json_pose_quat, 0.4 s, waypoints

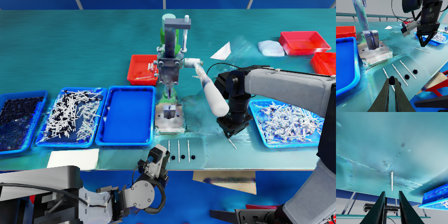R 279 -232 40, -24 -14 -96, 48 -88 1, 29. L 197 9 50, 80 -52 -30, -52 -85 8, 13. Camera 51 1 580, 51 0 -86, 0 -100 0
{"right": {"position": [0.279, -0.232, 0.040], "rotation": [0.041, 0.960, 0.244, -0.134], "gripper": 0.029}, "left": {"position": [0.197, 0.009, 0.050], "rotation": [0.190, 0.782, -0.195, 0.560], "gripper": 0.013}}

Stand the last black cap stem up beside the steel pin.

{"right": {"rotation": [0.041, 0.959, 0.245, -0.134]}, "left": {"position": [0.195, 0.019, 0.044], "rotation": [0.169, 0.782, -0.194, 0.568], "gripper": 0.000}}
